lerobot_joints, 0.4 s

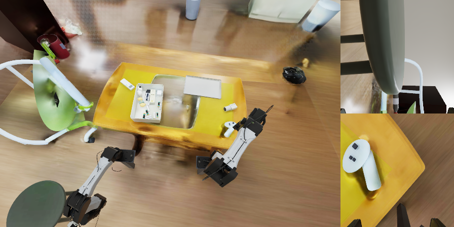R joints -36 55 59 -70 7 14, 154 -448 636, 25 -34 -91, -79 -62 2, 64. L joints 160 176 73 81 74 -65, -322 594 281, 8 99 -10, 6 10 99, 92. Camera -198 -32 1433, 48 2 -88, 8 -100 2
{"right_j1.pos": -36.4, "right_j2.pos": 54.9, "right_j3.pos": 59.4, "right_j4.pos": -70.4, "right_j5.pos": 7.2, "right_j6.pos": 14.1, "right_grip.pos": 69, "left_j1.pos": 160.4, "left_j2.pos": 176.4, "left_j3.pos": 73.1, "left_j4.pos": 80.7, "left_j5.pos": 73.9, "left_j6.pos": -65.2, "left_grip.pos": 100}

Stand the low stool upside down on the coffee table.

{"right_j1.pos": -36.4, "right_j2.pos": 54.9, "right_j3.pos": 59.4, "right_j4.pos": -70.4, "right_j5.pos": 7.2, "right_j6.pos": 14.1, "right_grip.pos": 70, "left_j1.pos": 161.3, "left_j2.pos": 179.2, "left_j3.pos": 76.9, "left_j4.pos": 79.7, "left_j5.pos": 71.6, "left_j6.pos": -68.6, "left_grip.pos": 100}
